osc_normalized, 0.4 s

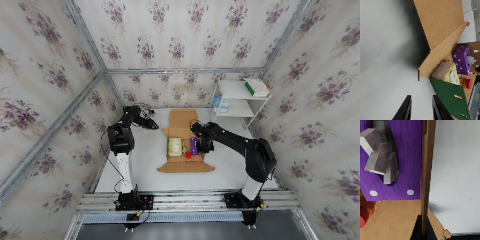R 255 -106 80, -6 -7 -100, 0 -100 7, 3. L 457 228 87, 2 -75 -66, -39 -62 68, 28. Camera -56 59 788, 64 -1 -77, -2 -100 1

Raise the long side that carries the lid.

[0.000, 0.000, 0.000, 0.000, 0.000, 0.000, 1.00, 0.027, -0.083, -0.089, 0.028, 0.022, 0.024, 0.39]
